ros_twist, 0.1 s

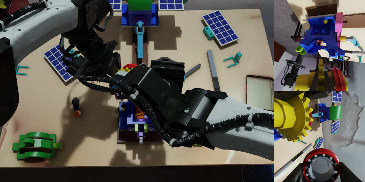R 306 -65 307, 81 -3 -59, 59 -9 81, 61. L 329 45 227, -34 -47 -82, 94 -24 -25, 10. Camera 12 -7 856, 41 0 -91, -1 -100 -1

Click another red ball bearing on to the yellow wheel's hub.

right_twist: {linear: {x: -0.060, y: 0.101, z: 0.007}, angular: {x: -0.03, y: -0.18, z: 0.22}}
right_gripper: {position: 0.020}
left_twist: {linear: {x: 0.000, y: 0.000, z: 0.000}, angular: {x: 0.00, y: 0.00, z: 0.00}}
left_gripper: {position: 0.000}
